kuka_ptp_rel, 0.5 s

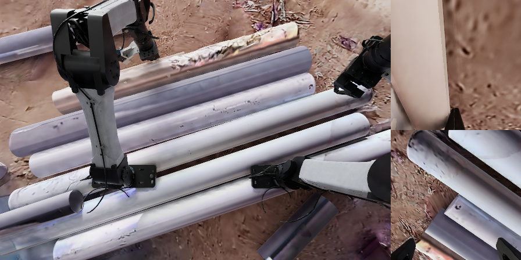R joints -23 88 75 -69 9 107, 267 -386 237, 8 -19 -98, -76 62 -18, 94. L joints -6 142 105 -56 6 -113, 444 190 24, -6 -9 -99, 95 29 -8, 0. Camera 44 19 707, 17 1 -99, 0 -100 -1

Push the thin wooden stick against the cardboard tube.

R: PTP_REL {A1 -10.04, A2 -5.69, A3 -4.88, A4 -2.01, A5 0.98, A6 -0.54}
R: GRIP(94.6)
L: PTP_REL {A1 -0.40, A2 -1.71, A3 -3.27, A4 2.44, A5 -0.32, A6 -0.68}
